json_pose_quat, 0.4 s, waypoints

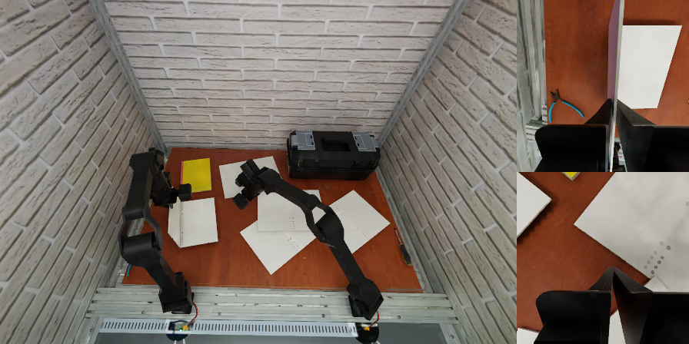R 423 103 54, 30 36 -88, 77 -64 0, 0. L 295 383 159, -4 -1 -100, 21 -98 0, 2. Camera -122 52 890, 63 0 -78, 1 -100 1
{"right": {"position": [0.423, 0.103, 0.054], "rotation": [0.103, -0.878, -0.413, -0.221], "gripper": 0.000}, "left": {"position": [0.295, 0.383, 0.159], "rotation": [0.004, 0.994, 0.106, -0.022], "gripper": 0.002}}

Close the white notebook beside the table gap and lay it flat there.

{"right": {"position": [0.423, 0.104, 0.055], "rotation": [0.104, -0.875, -0.413, -0.228]}, "left": {"position": [0.294, 0.385, 0.159], "rotation": [0.005, 0.995, 0.101, -0.021], "gripper": 0.000}}
